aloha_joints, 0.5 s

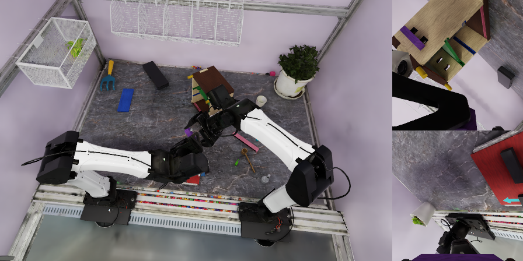R joints 41 88 75 -51 -33 82, 217 0 199, -5 66 -75, -58 -64 -51, 67. L joints -79 82 52 -19 -62 87, 206 8 196, 92 -14 -37, -16 71 -69, 46. Camera -160 -30 888, 50 3 -87, 10 -100 2
[-1.384, 1.440, 0.908, -0.323, -1.088, 1.523, 0.52, 0.718, 1.534, 1.316, -0.886, -0.567, 1.436, 0.75]

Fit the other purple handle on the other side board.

[-1.451, 1.421, 0.946, -0.538, -1.108, 1.357, 0.53, 0.718, 1.534, 1.316, -0.886, -0.567, 1.436, 0.29]
